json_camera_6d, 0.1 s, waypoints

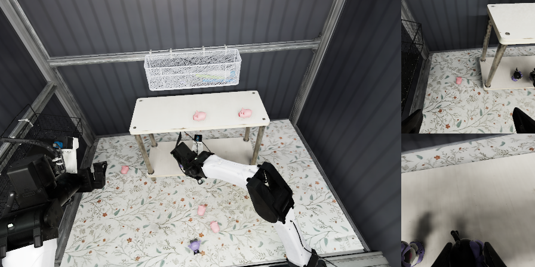R -10 113 938, 9 -7 99, 99 7 -8, 35. L -325 93 616, 1 -31 95, 100 -4 -2, 94. Camera 874, -4 -69 -72
{"right": {"position": [-0.010, 0.113, 0.938], "rotation": [0.060, -0.996, -0.072, 0.994, 0.066, -0.083], "gripper": 0.035}, "left": {"position": [-0.325, 0.093, 0.616], "rotation": [-0.041, -0.951, -0.306, 0.999, -0.036, -0.022], "gripper": 0.094}}

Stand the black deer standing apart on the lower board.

{"right": {"position": [0.003, 0.116, 0.956], "rotation": [0.069, -0.991, -0.111, 0.985, 0.085, -0.147], "gripper": 0.029}, "left": {"position": [-0.324, 0.093, 0.617], "rotation": [-0.040, -0.951, -0.306, 0.999, -0.036, -0.021], "gripper": 0.094}}
